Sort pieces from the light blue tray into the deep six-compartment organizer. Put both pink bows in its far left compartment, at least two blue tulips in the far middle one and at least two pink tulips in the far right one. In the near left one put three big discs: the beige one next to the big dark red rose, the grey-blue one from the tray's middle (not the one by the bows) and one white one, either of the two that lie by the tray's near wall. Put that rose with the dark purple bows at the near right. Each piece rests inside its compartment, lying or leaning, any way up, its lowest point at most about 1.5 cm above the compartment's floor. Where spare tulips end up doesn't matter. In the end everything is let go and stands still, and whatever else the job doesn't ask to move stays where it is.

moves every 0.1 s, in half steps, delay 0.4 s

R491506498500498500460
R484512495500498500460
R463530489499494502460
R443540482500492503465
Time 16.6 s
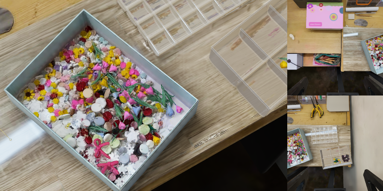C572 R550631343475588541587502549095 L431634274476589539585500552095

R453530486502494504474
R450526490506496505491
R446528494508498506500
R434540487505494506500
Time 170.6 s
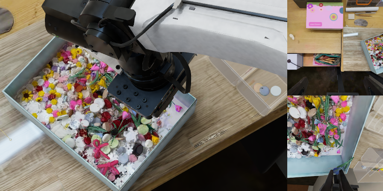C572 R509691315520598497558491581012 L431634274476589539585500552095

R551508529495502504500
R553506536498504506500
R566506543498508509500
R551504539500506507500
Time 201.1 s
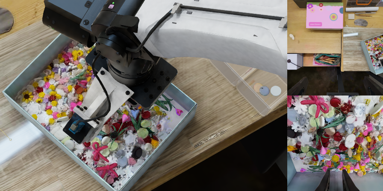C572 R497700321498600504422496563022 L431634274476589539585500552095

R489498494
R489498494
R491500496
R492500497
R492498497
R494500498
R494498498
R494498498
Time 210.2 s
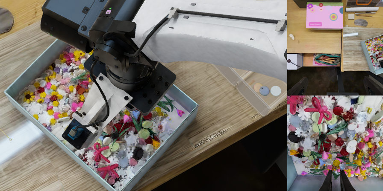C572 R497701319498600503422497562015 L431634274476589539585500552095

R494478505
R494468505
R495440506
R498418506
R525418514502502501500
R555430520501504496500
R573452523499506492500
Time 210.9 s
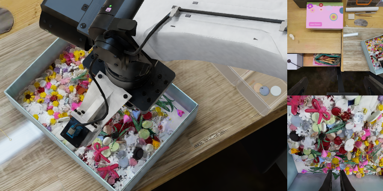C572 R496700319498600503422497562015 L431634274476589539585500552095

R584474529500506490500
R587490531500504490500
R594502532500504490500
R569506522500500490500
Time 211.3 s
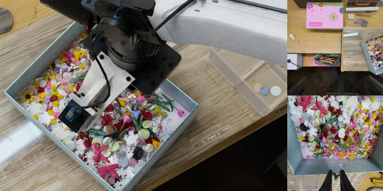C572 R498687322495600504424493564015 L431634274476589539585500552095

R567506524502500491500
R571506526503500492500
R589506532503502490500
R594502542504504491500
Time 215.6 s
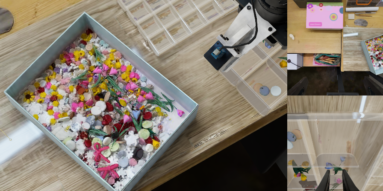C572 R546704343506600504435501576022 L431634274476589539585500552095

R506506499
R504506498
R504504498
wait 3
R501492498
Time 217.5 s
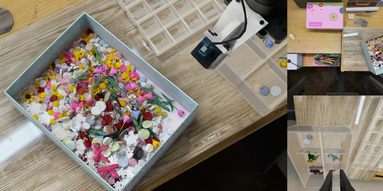C572 R539689338506600504432501574014 L431634274476589539585500552095

R426484426491510516500
R425484427491512516500
R423484429492512517500
R419484431492510517500
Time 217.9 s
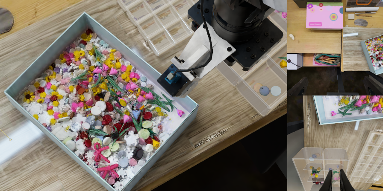C572 R528689328503600501432501573014 L431634274476589539585500552095

R414484434492510517500
R412484438491510518500
R406484438491510518500
R409486438491510518500
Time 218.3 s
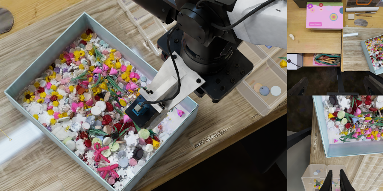C572 R518689317500600498432501573014 L431634274476589539585500552095

R409490435491510518500
R410494436490510520500
R415496443490510520500
R430494457491510518500
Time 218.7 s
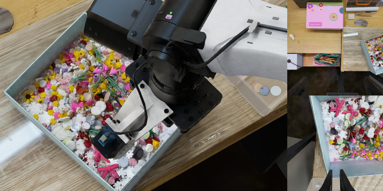C572 R508689308495600495432500573014 L431634274476589539585500552095

R445502470493508515500
R456510479495506514500
R462516484494504511500
R469520481496504509500
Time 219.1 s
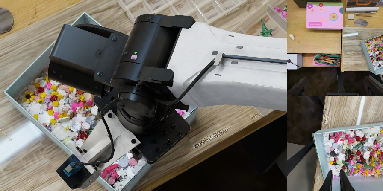C572 R498691299491599493433499574014 L431634274476589539585500552095

R477520480495504506500
R480516480495502506500
R482514484495502506500
R483514487495502506500
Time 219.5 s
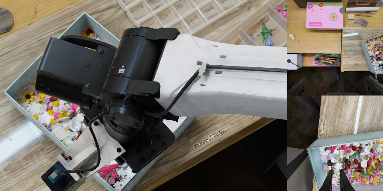C572 R494693298488599493434497575014 L431634274476589539585500552095

R485516486495502506500
R485512486495502506500
R485504486495502506500
R485498486495502506500
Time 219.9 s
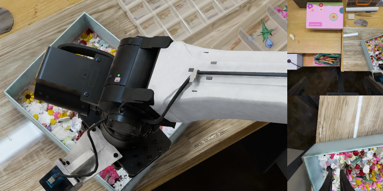C572 R493696297488599493435497576014 L431634274476589539585500552095

R485498486494502505500
R487498485494502505500
R488498486495502504500
R488496486495502504500
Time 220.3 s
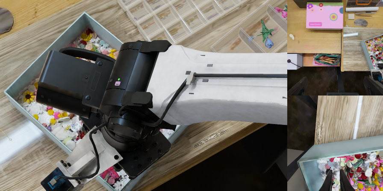C572 R493699297487599493435497576014 L431634274476589539585500552095

R488496486495502504500
R488496486494502505500
R488496486494500505500
R488496486494500505500
R488496486495500504500
R488496486495502504500
R488496486495502504500
R488494486494502505500
R488494486494500505500
R488494486494500505500
R488494486495500504500
R488494486496500505500
R488494486496500505500
R488494486496502505500
R488494486496502505500
R488494486496500505500
R488494486496500505500
R488494486496500505500
R488494486496500505500
R488500486495500504500
R491504486494500501500
R492508484494502501500
R494512485494502498500
R494508485
R494504488
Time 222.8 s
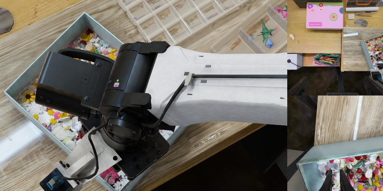C572 R492699297487599493435497576014 L431634274476589539586500552095

R493500490
R493498490
R493498490
R493498490
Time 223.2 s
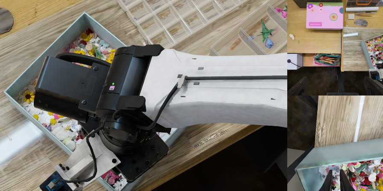C572 R493701296489599492435499576014 L431634274476589539586500552095

R493498490
R492498491
R493498492
R495498496
R496498499
hold
R496498499
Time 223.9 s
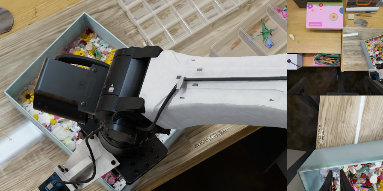C572 R492701295489599491435500576014 L431634274476589539586500552095

R496498499
hold
R496498499
hold
R496498499
hold
hold
R496498502
R496498502
R496498502
R496496502
R496496502
R499500502
R500504500501500498500
R502506501
R502504501
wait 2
R503504502500500497500
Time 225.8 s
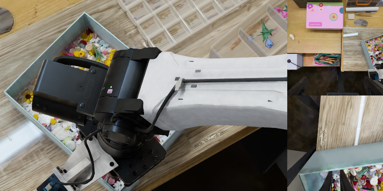C572 R492701294489599490435500576014 L431634274476589539586500552095

R503508502
R504512501
R504512501499500494500
R504510501
R506510502
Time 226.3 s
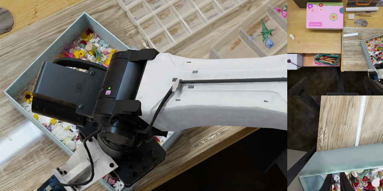C572 R492702294489599490435501576014 L431634274476589539586500552095

R503504502
R503500502
R503500502
hold
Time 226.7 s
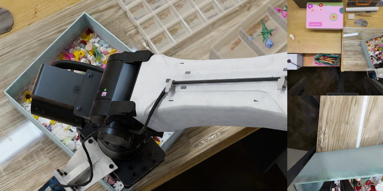C572 R492704294492599489435503576014 L431634274476589539586500552095

hold
R503500502
R503500502
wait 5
R503502500
R503504500
R503504500
R504504501
R504504501
R504504501
R503504500
R503504500
R503504500
R504504501
R504504501
R504504501
R503504500
R503504500
R503502500
R503502500
R504502501
R504502501
R504502501
R503502500
R503502500
hold
hold
R502502501501500498492
R502502501501500498492
hold
hold
hold
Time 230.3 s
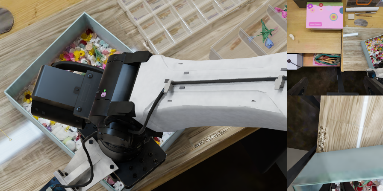C572 R493704294492599489435503576012 L431634274476589539586500552095

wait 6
R498492506500500503500
R494480508502500507500
R493470510503498510500
R488460509503498512500
R488460509505498514500
R488460509505498514500
R490466507503498512507
R492476507501498508500
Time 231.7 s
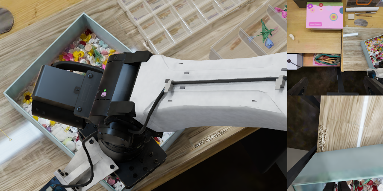C572 R493704294492599489436504577007 L431634274476589539586500552095

R494482505502498507500
R494484505501498506500
R494484505501498506500
R494484505501498506500
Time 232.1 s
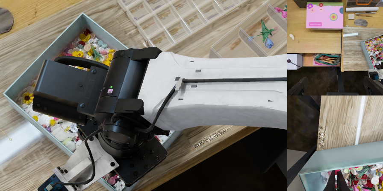C572 R492701295489599490435500576006 L431634274476589539586500552095

R494484505501500506500
R494484505501500506500
R494484505501500506500
R495484504501500506500
R493484502501500506500
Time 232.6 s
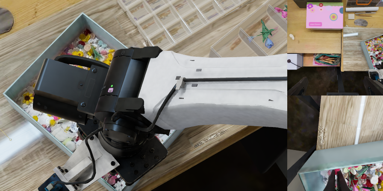C572 R492701295489599490435500576006 L431634274476589539586500552095

R495484504501500506500
R494484505501500506500
R494484505501500506500
R495484504501500506500
R495484504501500506500
R495484504501500506500
R494484505501500506500
R495484504501500506500
R493484502501500506500
R493484502501500506500
R493484502501498506500
R493484502501500506500
R493484502501500506500
R493484502
R493472502501500506500
R493462502
R495432504
R495406504
R507402513502510501500
R529412522498520496500
R551446529497534488500
R562472535495546484500
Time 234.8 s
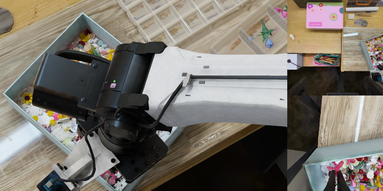C572 R492698295488599490435500576006 L431634274476589539586500552095

R562488537498552483500
R561492539498554483500
R565496540498556483500
R565498540498556483500
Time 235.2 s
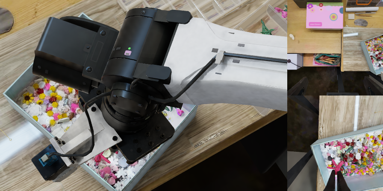C572 R494684299486599491443499582006 L431634274476589539586500552095

R568500539499556482500
R565498540501556483500
R566498538501556483500
R566498538498556483500
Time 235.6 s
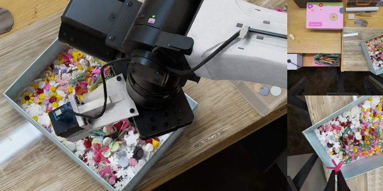C572 R502683306491599493466504594006 L431634274476589539586500552095

R566498538498554483500
R565500537498554483500
R565500537499554482500
R566500535499554482500
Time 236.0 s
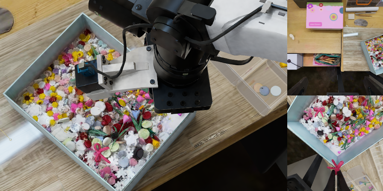C572 R511683313496600494493506600006 L431634274476589539586500552095

R566498535499554482500
R565498537499554482500
R563500536497554480500
R561500539496554482500
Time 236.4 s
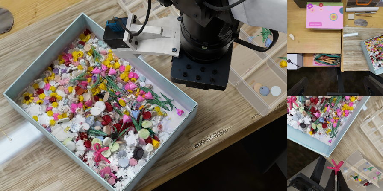C572 R520683320500600493521507598006 L431634274476589539586500552095

R555506537496554482500
R548512536497554480500
R535540527498538483500
R526560522498524489500
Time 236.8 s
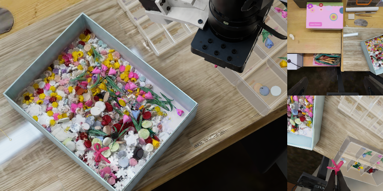C572 R529683326504600491547506588006 L431634274476589539586500552095

R519572517500514493500
R513558513502508494500
R503552515504506495500
R499546514504504498500
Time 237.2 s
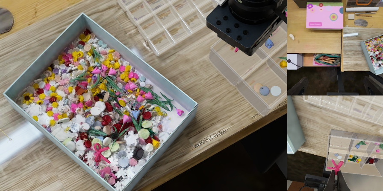C572 R536686331508599488566504575006 L431634274476589539586500552095

R502550511
R504546508
R504540508
R502528507
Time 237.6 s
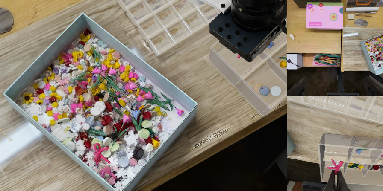C572 R538694332509599487569503572005 L431634274476589539586500552095

R504526505
R505526504
R506528502499502494500
R507530500498502493500
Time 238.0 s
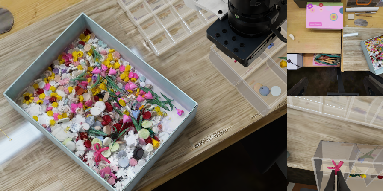C572 R538699333509599487569503572005 L431634274476589539586500552095

R507528500499502494500
R507524500499502494514
R507518500499502494507
R506514502499502494500
